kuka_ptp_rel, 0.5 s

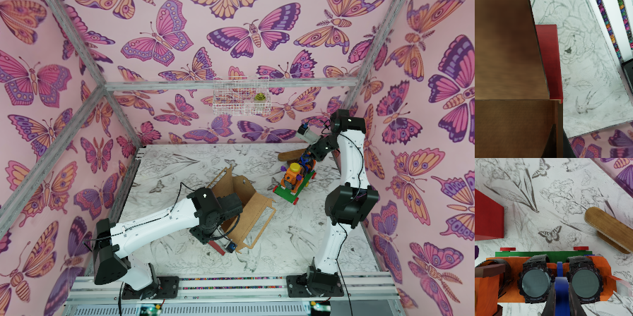R joints -12 119 133 -91 -29 -58, 431 -307 260, 28 43 -86, 77 -64 -7, 12. L joints -63 92 84 -87 -11 65, 149 88 185, 12 16 -98, -79 61 0, 3. Camera -107 -27 906, 63 0 -77, -1 -100 -1

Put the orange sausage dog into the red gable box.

R: PTP_REL {A1 -0.02, A2 0.26, A3 0.42, A4 -0.31, A5 -0.06, A6 -0.32}
R: GRIP(0.0)
L: PTP_REL {A1 -0.02, A2 0.06, A3 -0.07, A4 0.12, A5 -0.01, A6 -0.04}
L: GRIP(0.0)
